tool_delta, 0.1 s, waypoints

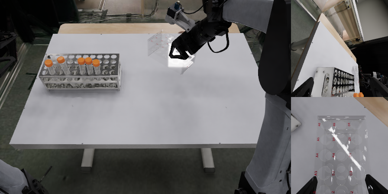R 114 475 534, -43 83 34, 64 2 76, 79. L -396 429 481, 47 33 82, 46 -88 9, 94. Camera 570, 0 82 58, 100 0 0

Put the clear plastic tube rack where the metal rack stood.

R460481450530506457486 L499500500500500500501
